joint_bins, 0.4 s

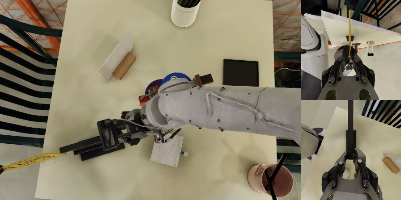R joints 27 -78 -49 -101 -12 -25 -3, 286 81 160, -26 65 -71, 93 36 -1, 17. L joints 101 27 -31 -107 -123 12 -49, 165 408 137, 24 -64 -73, 93 36 0, 3. Camera 215 -20 915, 23 2 -97, 7 -100 0

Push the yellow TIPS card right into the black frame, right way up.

128 128 128 128 128 128 128 0 128 126 126 125 127 127 133 0
